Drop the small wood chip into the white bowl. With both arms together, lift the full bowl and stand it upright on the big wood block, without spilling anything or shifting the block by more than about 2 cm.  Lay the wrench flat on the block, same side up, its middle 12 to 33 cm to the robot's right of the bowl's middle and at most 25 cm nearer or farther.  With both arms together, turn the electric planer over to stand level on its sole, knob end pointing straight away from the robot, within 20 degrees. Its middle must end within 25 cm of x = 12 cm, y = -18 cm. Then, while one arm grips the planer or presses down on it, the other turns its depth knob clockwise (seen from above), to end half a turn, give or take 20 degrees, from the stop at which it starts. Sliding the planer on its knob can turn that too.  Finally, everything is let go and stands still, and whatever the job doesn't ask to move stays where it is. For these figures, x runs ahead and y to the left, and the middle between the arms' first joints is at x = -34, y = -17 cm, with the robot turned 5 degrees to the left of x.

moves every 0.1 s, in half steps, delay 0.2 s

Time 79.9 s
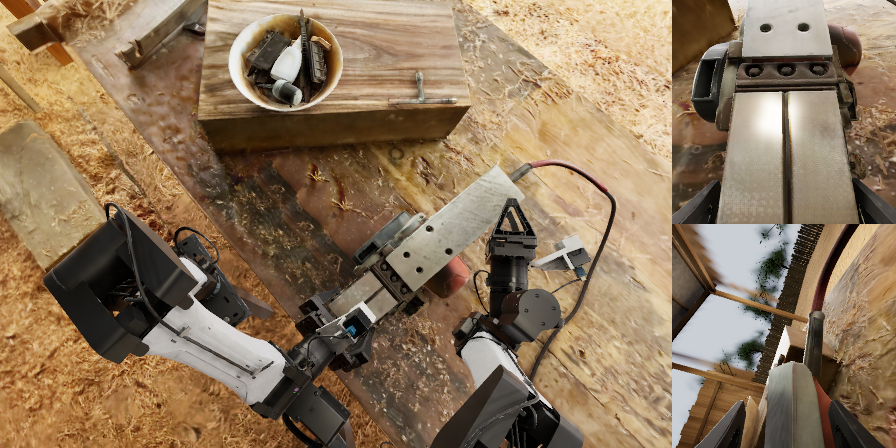C573 R579647305511493599529596503060 L512670262559550563566515426093

R505510504496502502493 L500508500498502499493
R502510504497500500486 L498508499498500499486
R503510503497500500486 L498508499498500499486
R503508503497500500486 L498508499498500499493
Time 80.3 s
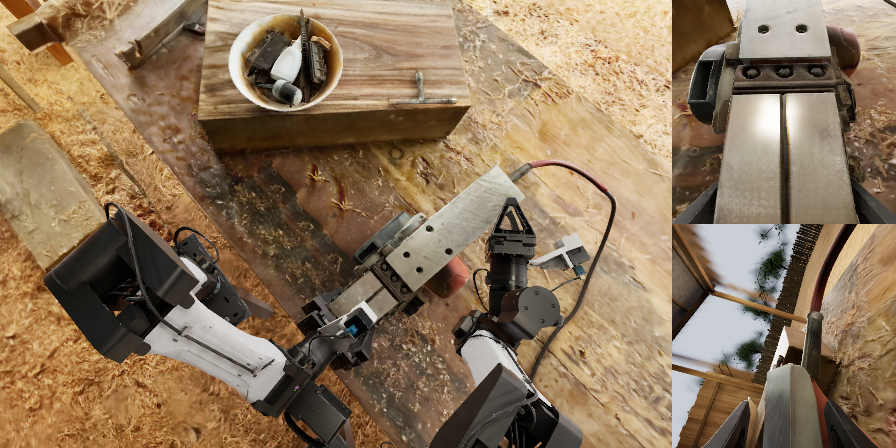C573 R579648305512494599529596502052 L513670262560550563565515426087

R502506504497500500486 L498508499498500499493
R503504503497500500486 L498508499498500499493
R500498503498500499486 L498508499
R499492502500498497486 L498508499
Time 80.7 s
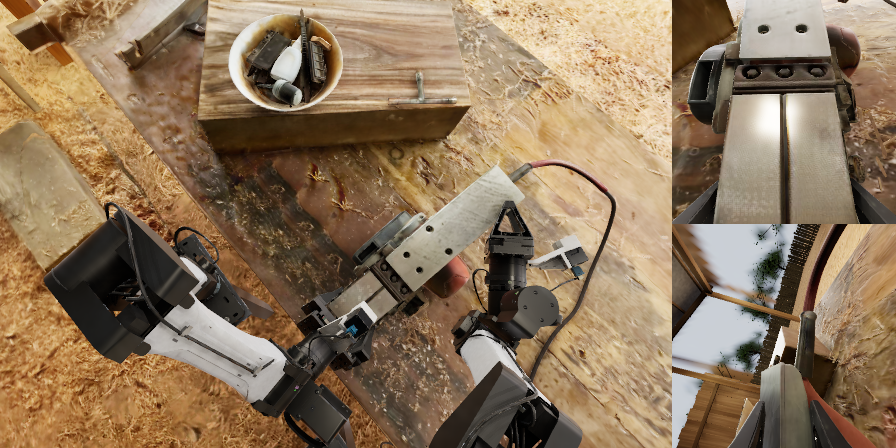C573 R579649305512496599528596501030 L513670262560550563565515426087

R497492503501498496486 L498508499
R497492503500498497493 L498508499
R497492503501498496493 L498508499
R497492503500498497493 L497508500
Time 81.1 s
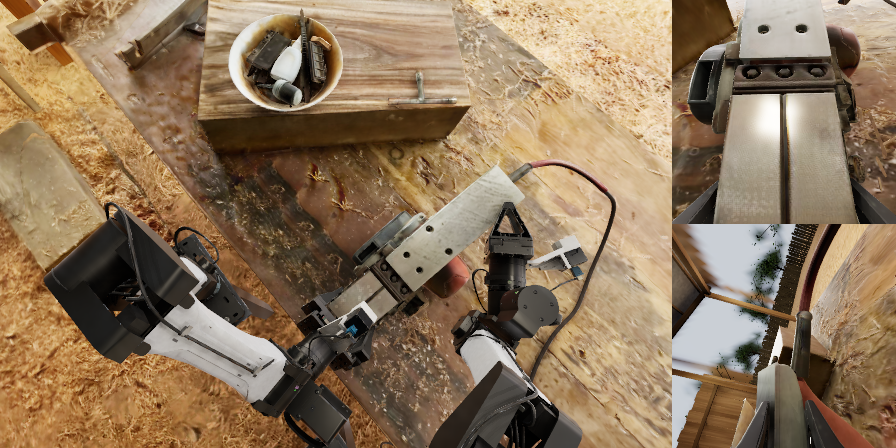C573 R579650305513496599528596500026 L513670262560550563565515426087

R497492503 L497508500
R497492503 L497506500
R499492502 L497508500
R499492502 L497506500
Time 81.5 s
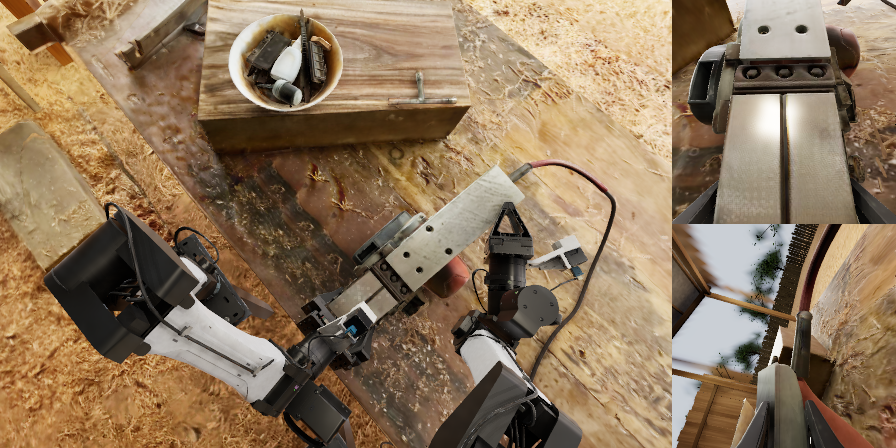C573 R579650305513496599528596500026 L513670262560549563565515426087

R499492502 L497508500
R499492502 L497508500
R499492502 L497508500
R500492503 L497508500
R500492503 L497506500
R500494503 L497506500
R500492503 L497506500
R500492503 L497506500
R502494501 L497506500
R502494501 L497506500
R500492503 L497506500
R500492503 L497506500
R502492501 L497506500
R502492501 L497506500
R500492503 L497506500
R500494503 L497506500
R502492501 L497506500
R502494501 L497506500
R500492503 L497506500
R502494501 L497506500
R506504502497500500490 L499498494493502502490
R509514502493502505490 L502490491486504502490
R518514499489504507490 L507476488480506499490
